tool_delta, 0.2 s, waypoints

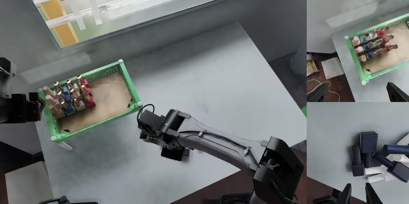R 81 792 167, 16 99 3, 27 -8 96, 24. L -338 557 229, 0 87 48, 100 -2 5, 92. Camera 878, 0 92 39, 100 0 0

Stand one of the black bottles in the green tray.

R511497505498498494499
